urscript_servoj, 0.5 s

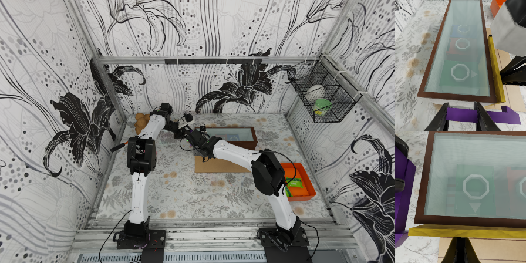R joints 48 125 102 -39 27 40, 407 33 105, 62 1 -79, 1 -100 0, 8. L joints -9 136 119 -57 55 69, 483 96 140, 5 -83 -56, -100 -6 1, 29. Camera -146 69 908, 64 -1 -77, -2 -100 0
servoj([0.8375, 2.1804, 1.7792, -0.6875, 0.4664, 0.7063]) # right
rq_move(231) # right
servoj([-0.1503, 2.3656, 2.0844, -0.9985, 0.9647, 1.1959]) # left
rq_move(172) # left

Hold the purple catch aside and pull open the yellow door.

servoj([0.8043, 1.9752, 1.4551, -0.4214, 0.2494, 0.3210]) # right
rq_move(237) # right
servoj([-0.1503, 2.3629, 2.0778, -0.9748, 0.9880, 1.1839]) # left
rq_move(180) # left
